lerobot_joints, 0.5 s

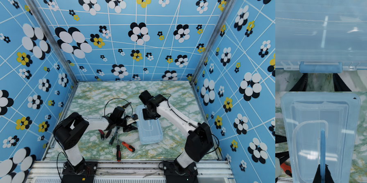R joints 36 91 80 -68 6 27, 272 -126 162, 20 3 -98, 14 -99 0, 5. L joints -39 103 46 11 33 28, 261 -28 51, 9 -79 -61, -99 -15 4, 45. Camera -114 -53 901, 63 1 -77, 1 -100 -1
{"right_j1.pos": 36.2, "right_j2.pos": 91.3, "right_j3.pos": 79.7, "right_j4.pos": -67.6, "right_j5.pos": 5.5, "right_j6.pos": 26.9, "right_grip.pos": 5, "left_j1.pos": -38.8, "left_j2.pos": 103.4, "left_j3.pos": 46.1, "left_j4.pos": 11.2, "left_j5.pos": 33.0, "left_j6.pos": 28.1, "left_grip.pos": 48}

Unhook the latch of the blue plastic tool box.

{"right_j1.pos": 36.3, "right_j2.pos": 92.5, "right_j3.pos": 79.7, "right_j4.pos": -67.8, "right_j5.pos": 5.7, "right_j6.pos": 26.5, "right_grip.pos": 0, "left_j1.pos": -39.5, "left_j2.pos": 103.8, "left_j3.pos": 47.1, "left_j4.pos": 11.8, "left_j5.pos": 32.3, "left_j6.pos": 27.9, "left_grip.pos": 61}
